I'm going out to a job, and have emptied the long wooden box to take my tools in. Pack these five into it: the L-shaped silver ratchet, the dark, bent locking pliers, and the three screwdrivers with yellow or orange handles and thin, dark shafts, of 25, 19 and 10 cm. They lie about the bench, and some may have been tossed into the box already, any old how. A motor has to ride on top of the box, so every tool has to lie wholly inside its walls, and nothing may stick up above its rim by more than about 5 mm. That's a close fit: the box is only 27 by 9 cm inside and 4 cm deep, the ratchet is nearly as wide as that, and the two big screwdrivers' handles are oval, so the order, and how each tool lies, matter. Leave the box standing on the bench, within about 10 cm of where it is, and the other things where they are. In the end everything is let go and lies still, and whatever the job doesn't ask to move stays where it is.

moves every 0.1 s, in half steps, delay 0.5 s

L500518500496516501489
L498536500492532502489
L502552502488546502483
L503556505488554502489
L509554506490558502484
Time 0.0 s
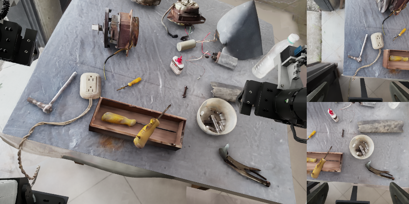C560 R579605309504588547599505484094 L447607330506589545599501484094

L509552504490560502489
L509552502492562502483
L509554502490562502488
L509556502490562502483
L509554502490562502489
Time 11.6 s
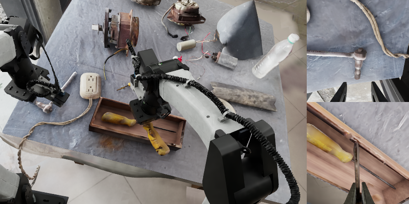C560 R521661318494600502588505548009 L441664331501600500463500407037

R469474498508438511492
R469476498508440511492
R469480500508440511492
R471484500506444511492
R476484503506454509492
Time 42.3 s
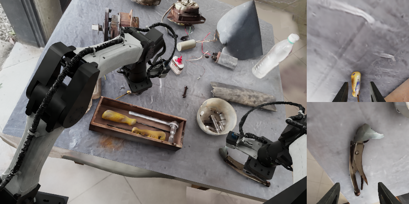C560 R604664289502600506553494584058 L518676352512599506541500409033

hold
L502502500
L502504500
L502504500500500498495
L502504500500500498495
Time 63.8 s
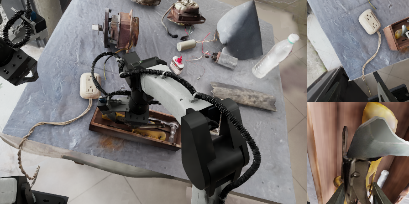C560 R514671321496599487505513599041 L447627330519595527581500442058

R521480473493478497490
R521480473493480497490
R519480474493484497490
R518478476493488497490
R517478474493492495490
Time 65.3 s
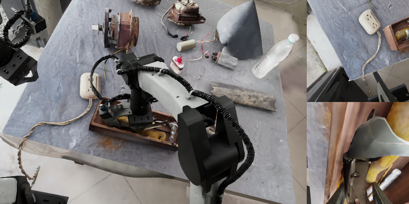C560 R519670316504598481489519598041 L447627330519595527581500442058

R495494505
R495496505
R495498507
R495498507
R495498505
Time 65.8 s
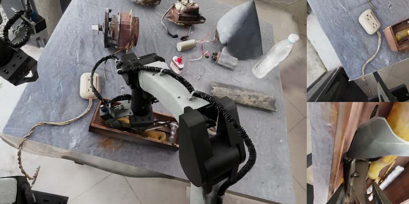C560 R520669315505598480489520597041 L447627330519595527581500442058

R495498505
R495500507
R495500505
R495500505
R495502505
R495502505
R495502505
R501504504494498499490
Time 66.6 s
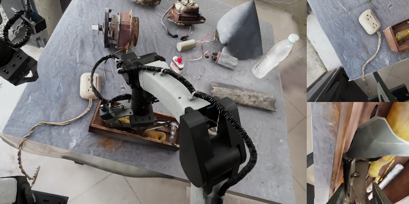C560 R520668315505598480489520597041 L447627330519595527581500442058

R507508505487492497490
R508510500487492497490
R512528489484494493490
R518544480480498492490
R517546482482500491490
R515542485484500493490
R516538487486500493514
R516538487486500493506
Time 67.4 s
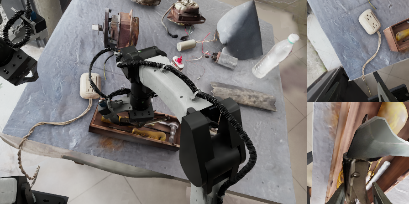C560 R518664318503598483485518597041 L447627330519595527581500442058

R516538487486500493505
R514538489486500493500
R512538489487502495500
R510532490491500496500
R506518491493500497500
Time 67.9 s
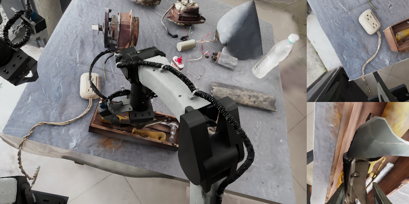C560 R518665317504598481484520597045 L447627330519595527581500442058

R504510491
R503508493
R503508493
R503506493
R501502496
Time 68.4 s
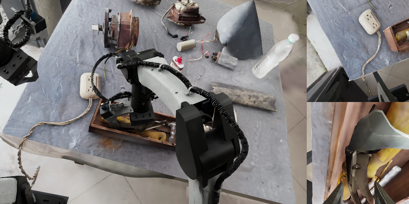C560 R520669317506597477485524596047 L447627330519595527581500442058

hold
hold
R498492502
R497486507
R496470511
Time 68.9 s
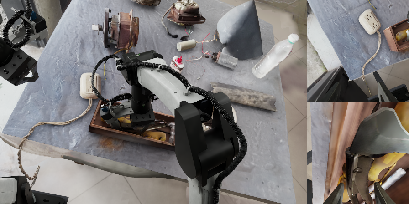C560 R520670316506597475485525596047 L447627330519595527581500442058

R495452515
R497432513505508503500
R500422510507516505500
R515418505508530509500
R528408507513542512500
R542404508519550514507
R550406504524552516507
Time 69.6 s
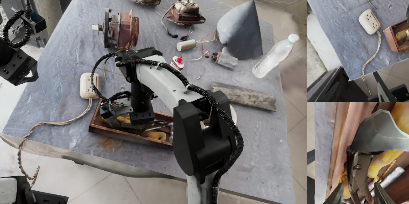C560 R520668316507596473485528595047 L447627330519595527581500442058

R554420495521552514507
R554434495521552512500
R555442501523554512505
R556444505525554511500
R556442513531554510500
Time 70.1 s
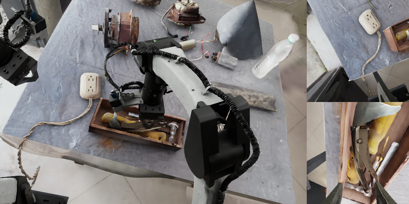C560 R526658316499596473502527596052 L447627330519595527581500442058

R555444517533552510500
R555444519535552509500
R557446519534552507500
R559446520536552505500
R561444520535552503500
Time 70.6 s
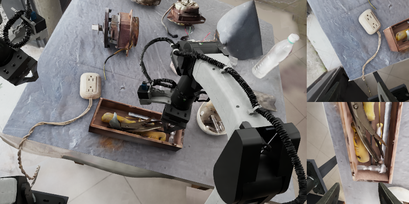C560 R540650311487597478532525591059 L447627330519595527581500442058

R561442520537552503500
R563442520537552501500
R563440520536552499500
R564440522536550497500
R544450524532536496500
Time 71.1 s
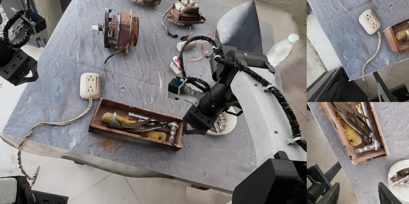C560 R553643309479597492559519578059 L447627330519595527581500442058

R540450524532534496500
R540450524531532494500
R544448524531534494500
R534450526531526492500
R542444526533530491500
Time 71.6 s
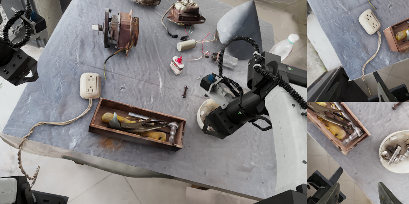C560 R566637307479597507581513557059 L447627330519595527581500442058

R556436525534538489500
R550438526534532489500
R533442530532522487500
R517448535530510488500
R515450536528508488500
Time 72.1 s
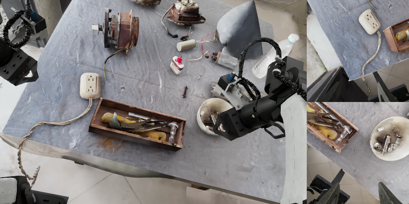C560 R572634306481597514590511542059 L447627330519595527581500442058

R515450536528506488500
R515450536530506488500
R512458530524506489500
R509474523519504492500
R506488517509502496500
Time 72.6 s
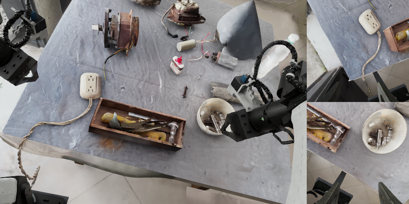C560 R577633304483597518594511532059 L447627330519595527581500442058

R504500509
R501502504
hold
hold
hold
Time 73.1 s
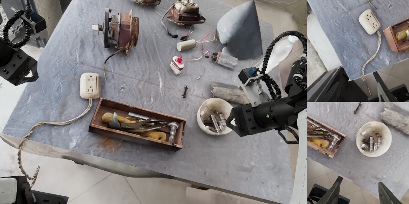C560 R578627308488595529596503529059 L447627330519595527581500442058

hold
hold
hold
hold
hold
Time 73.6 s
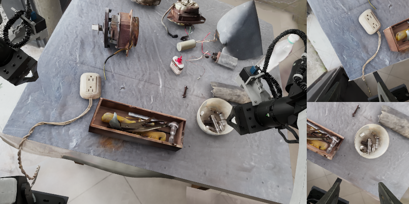C560 R579626309489594531596502529059 L447627330519595527581500442058

hold
hold
hold
hold
hold
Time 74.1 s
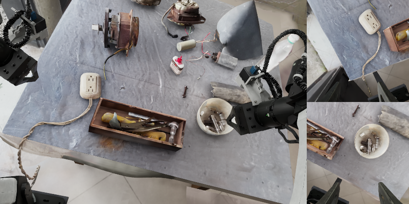C560 R579626309489594531596502529059 L447627330519595527581500442058

hold
hold
hold
hold
hold
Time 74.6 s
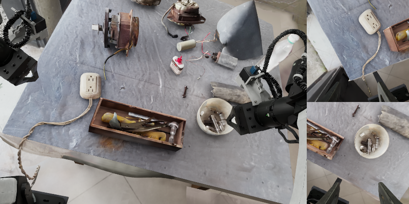C560 R579626309489594531596502529059 L447627330519595527581500442058

done
